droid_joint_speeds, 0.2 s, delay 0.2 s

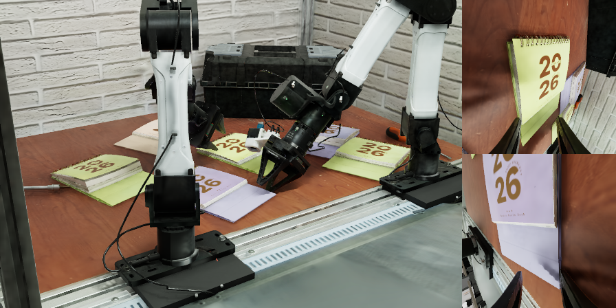R joints 57 91 31 10 -22 51, 136 17 27, 0 69 -72, 23 -70 -67, 44. L joints -29 105 55 -1 32 -57, 334 21 63, 21 -72 -66, 20 -63 75, 40. Camera -753 683 563, 77 -50 -39, -54 -84 1

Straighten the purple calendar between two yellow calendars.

[0.35, 0.14, 0.10, 0.14, 0.24, 0.26, 0.53, 0.00, 0.00, 0.00, 0.00, 0.00, 0.00, 0.58]
